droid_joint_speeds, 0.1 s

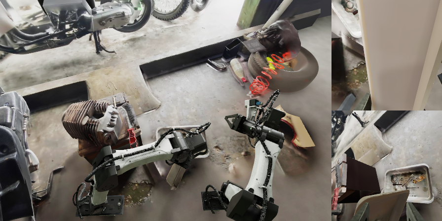R joints -29 62 61 -50 -46 1, 288 -313 146, 73 41 -55, 4 -82 -57, 45. L joints -71 111 101 -71 -8 -40, 155 -85 33, 18 -10 -98, -51 -86 -1, 41. Camera -143 -3 865, 56 -3 -83, -4 -100 0

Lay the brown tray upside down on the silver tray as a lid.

[0.00, 0.00, 0.00, 0.00, 0.00, 0.00, 0.51, 0.01, 0.14, 0.18, -0.17, -0.34, 0.58, 1.00]
